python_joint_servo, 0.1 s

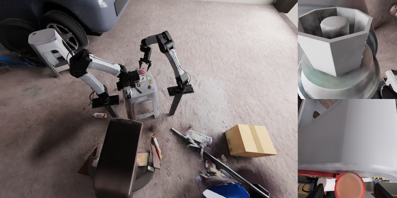R joints 29 139 106 -79 -35 47, 287 -42 27, -54 37 -76, -46 -88 -10, 69. L joints -80 79 37 -48 -20 95, 91 133 38, 33 6 -94, -10 99 3, 95. Camera -519 50 820, 51 -9 -86, -18 -98 -1
right.servo_j([0.497, 2.424, 1.850, -1.372, -0.619, 0.819])
right.gripper.move(0.069)
left.servo_j([-1.388, 1.378, 0.638, -0.834, -0.343, 1.655])
left.gripper.move(0.095)

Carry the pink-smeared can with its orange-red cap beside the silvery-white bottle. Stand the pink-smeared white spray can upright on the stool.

right.servo_j([0.502, 2.434, 1.831, -1.362, -0.642, 0.812])
right.gripper.move(0.068)
left.servo_j([-1.385, 1.401, 0.617, -0.760, -0.342, 1.667])
